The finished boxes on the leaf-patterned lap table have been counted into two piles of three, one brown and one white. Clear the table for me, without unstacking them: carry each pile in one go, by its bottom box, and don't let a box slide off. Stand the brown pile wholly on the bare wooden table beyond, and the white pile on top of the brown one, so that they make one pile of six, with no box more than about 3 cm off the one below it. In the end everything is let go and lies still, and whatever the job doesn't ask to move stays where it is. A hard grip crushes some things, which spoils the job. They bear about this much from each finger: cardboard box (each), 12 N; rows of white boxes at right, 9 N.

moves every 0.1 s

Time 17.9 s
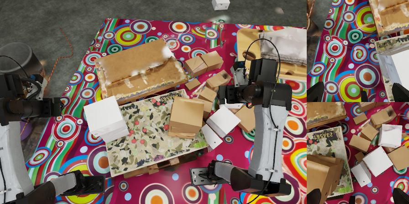C564 R571659336488587547599507513092 L396656323498589546600498507092

R499503502500502502500 L505501506500502498494
R499506503499503504500 L510503513500504497494
R498511506499506507494 L521503522500506494484
R496514508499508510494 L531501530502509492487
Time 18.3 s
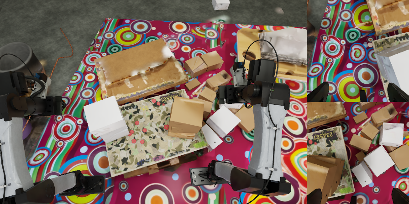C564 R571662337487588546599509510088 L399658327502590543600496503077

R495511506499507509500 L525496524503507493494
R495511506498508510493 L528491522504507493481
R496511507499509510493 L533488523505509493481
R496515508498510512500 L541489527505511492491
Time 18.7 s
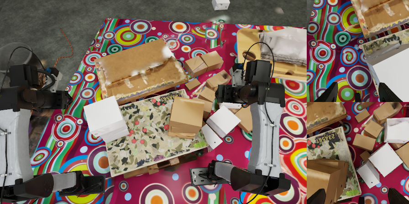C564 R570666339484588545599517503080 L408659333512590543599490495056

R497517507497512513494 L544491526504512492480
R498517507496512513494 L546492523504513493480
R498516506496513513500 L546491521504514494491
R498517506497513513493 L547492519504516495481
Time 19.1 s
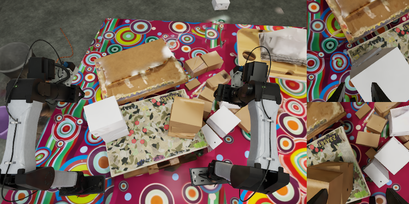C564 R569672341480588543596527491073 L422659340522588541597485480031

R498517505497514514493 L547493517504517495482
R498516504496513513500 L544494514504516496491
R498516504496514513495 L544496512504519497488
R499518505496515514500 L546498511504521498489
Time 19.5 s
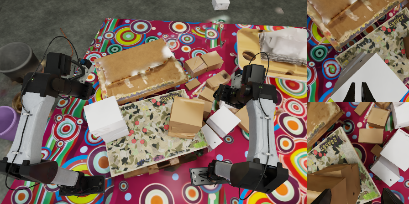C564 R569678342476587542591536477065 L435660343531588536592482465008

R499516503497513512500 L539498510504519499500
R499517503496514513500 L540501508504520499495
R498517502496515514500 L542503508504522499495
R499514502497513512500 L537501507504519499500
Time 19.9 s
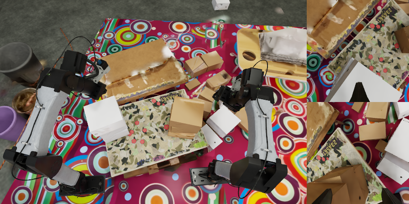C564 R569684342473587542582544464064 L447664345537588529584482448000

R498516501496513512500 L538505506503520499500
R498517501496514513500 L539508506503521499500
R498515500497512512500 L537506505504520498500
R498515500497513512500 L538511504502520497500
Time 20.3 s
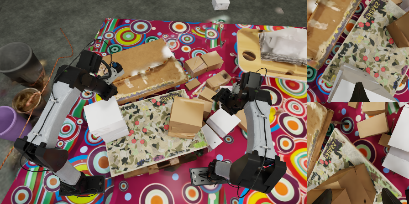C564 R569690342469585542573549452064 L457669346541589521573482434000

R498515500497513513500 L538513503501520497500
R498514499497513512500 L539514503501519497500
R497514498497512512500 L540517503500518495500
R496513498497512513500 L540518502499517494500
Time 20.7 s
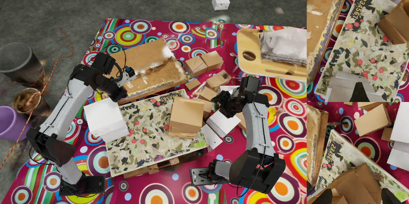C564 R568695342466584542561554442064 L468677346544589512561480424000

R496514497497512513500 L541521500497517493500
R496508499498509510500 L531514500498513494500
R495507498498509510500 L531514499498511493500
R495508498499510510500 L533515499497510492500
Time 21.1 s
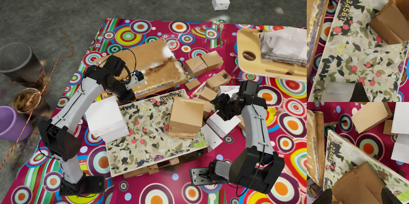C564 R567700341463583543551556435064 L476684346548588503552474419000

R495512496498511512500 L538523497494511492500
R496507497498509510500 L532522496494510494500
R495505497499509510500 L531522496493508493500
R494507498499509511500 L533519496492506491500
